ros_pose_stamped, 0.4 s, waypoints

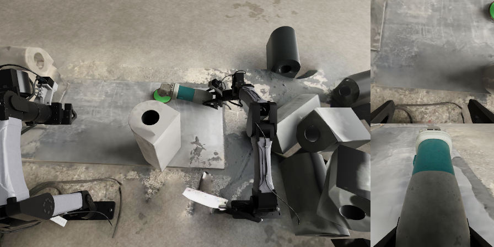R 545 -162 59, 14 92 -37, 99 -16 -2, 72. L 268 384 318, 46 0 -89, 2 -100 1, 92. Camera -107 -39 904, 51 -1 -86, -1 -100 1
right_pose: {position: {x: 0.5454, y: -0.1621, z: 0.0588}, orientation: {x: -0.633, y: -0.532, z: -0.423, w: 0.371}}
right_gripper: {position: 0.0724}
left_pose: {position: {x: 0.2676, y: 0.3842, z: 0.3177}, orientation: {x: 0.971, y: 0.011, z: 0.239, w: 0.001}}
left_gripper: {position: 0.0920}

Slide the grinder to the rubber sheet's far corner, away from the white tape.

right_pose: {position: {x: 0.5465, y: -0.1659, z: 0.0577}, orientation: {x: -0.635, y: -0.531, z: -0.424, w: 0.366}}
right_gripper: {position: 0.0920}
left_pose: {position: {x: 0.2675, y: 0.3842, z: 0.3178}, orientation: {x: 0.971, y: 0.011, z: 0.240, w: 0.001}}
